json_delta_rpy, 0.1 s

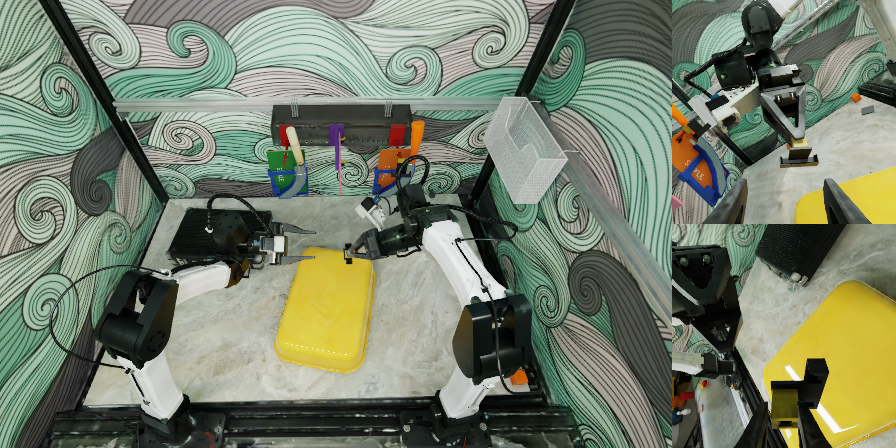R 340 -101 243, 8 82 -57, 51 -52 -68, 18. L 347 6 264, -7 -100 6, -81 2 -59, 52. Camera -126 -55 908, 64 0 -77, -1 -100 0

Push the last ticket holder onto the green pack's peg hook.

{"right": {"position": {"x": -0.8, "y": -1.2, "z": -0.7}, "rotation": {"roll": -0.1, "pitch": 0.2, "yaw": -0.3}, "grip": 0.00}}
